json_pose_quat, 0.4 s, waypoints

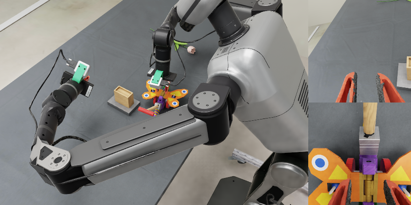R 293 -67 113, -7 19 -98, 99 15 -4, 32. L 512 129 238, 34 -86 -38, -91 -20 -35, 18. Camera -115 694 983, 34 -58 -74, -86 -50 0
{"right": {"position": [0.293, -0.067, 0.113], "rotation": [0.091, -0.648, -0.754, -0.050], "gripper": 0.032}, "left": {"position": [0.512, 0.129, 0.238], "rotation": [0.221, 0.582, -0.591, 0.513], "gripper": 0.018}}

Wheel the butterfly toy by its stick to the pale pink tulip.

{"right": {"position": [0.277, 0.028, 0.148], "rotation": [0.130, -0.640, -0.749, -0.112]}, "left": {"gripper": 0.019}}
